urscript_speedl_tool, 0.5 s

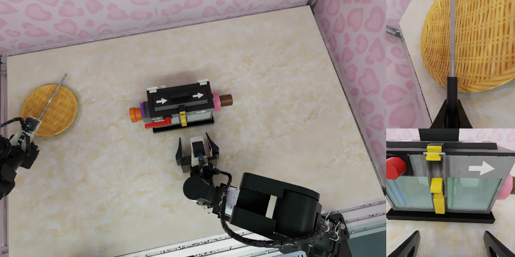R 5 729 176, -19 20 96, 98 -1 20, 78. L -500 730 177, -19 72 66, 80 51 -33, 11. Camera 767, 0 96 28, 100 0 0

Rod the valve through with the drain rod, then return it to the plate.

speedl(in_tool([0.000, 0.000, 0.000, 0.00, 0.00, 0.00]), a=5) # right
rq_move(43) # right
speedl(in_tool([0.000, 0.000, 0.000, 0.00, 0.00, 0.00]), a=5) # left
rq_move(255) # left
